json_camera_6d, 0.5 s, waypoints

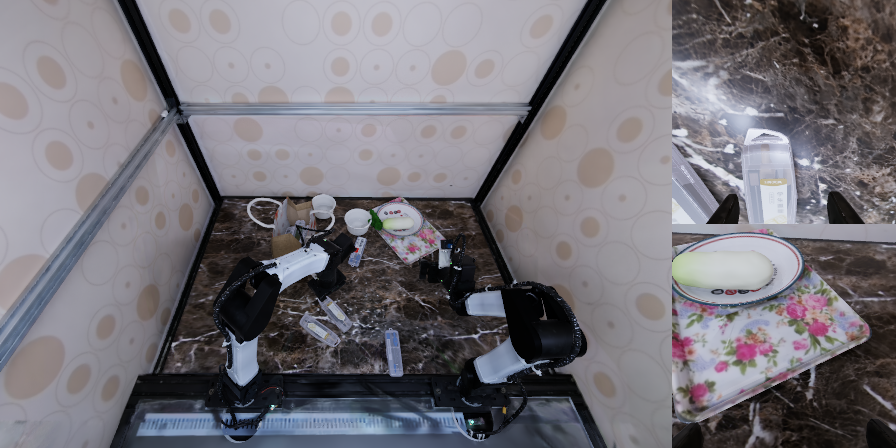R 342 128 967, -6 -35 93, 100 -5 4, 95. L -27 221 893, 0 63 78, 76 -51 40, 49. Camera 892, 1 -64 -77
{"right": {"position": [0.342, 0.128, 0.967], "rotation": [-0.029, -0.935, -0.353, 0.998, -0.048, 0.045], "gripper": 0.095}, "left": {"position": [-0.027, 0.221, 0.893], "rotation": [-0.647, -0.592, 0.481, 0.763, -0.505, 0.404], "gripper": 0.049}}

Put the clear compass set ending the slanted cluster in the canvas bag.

{"right": {"position": [0.342, 0.127, 0.967], "rotation": [-0.029, -0.935, -0.353, 0.998, -0.048, 0.045], "gripper": 0.095}, "left": {"position": [-0.032, 0.227, 0.889], "rotation": [-0.664, -0.582, 0.468, 0.747, -0.496, 0.442], "gripper": 0.049}}
